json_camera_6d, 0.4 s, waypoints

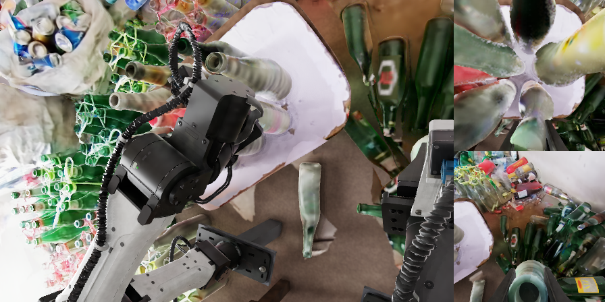R 235 4 368, 35 -78 52, 86 5 -50, 30. L 19 -55 569, 28 -37 89, 74 -51 -45, 26. Camera 694, -50 3 -86
{"right": {"position": [0.235, 0.004, 0.368], "rotation": [-0.367, -0.619, -0.695, 0.864, 0.051, -0.502], "gripper": 0.030}, "left": {"position": [0.019, -0.055, 0.569], "rotation": [-0.614, -0.778, -0.134, 0.739, -0.506, -0.445], "gripper": 0.026}}

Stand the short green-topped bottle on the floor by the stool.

{"right": {"position": [0.235, 0.003, 0.368], "rotation": [-0.367, -0.622, -0.692, 0.862, 0.051, -0.504], "gripper": 0.025}, "left": {"position": [0.012, -0.056, 0.559], "rotation": [-0.624, -0.768, -0.147, 0.735, -0.513, -0.443], "gripper": 0.000}}
